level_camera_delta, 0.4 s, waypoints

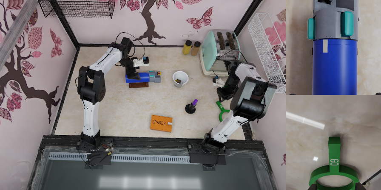R 459 800 380, 8 97 -23, 94 0 34, 40. L -45 763 550, 48 88 2, 7 -1 -100, 83. Camera 875, -2 89 46, 100 2 0

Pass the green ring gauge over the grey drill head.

done
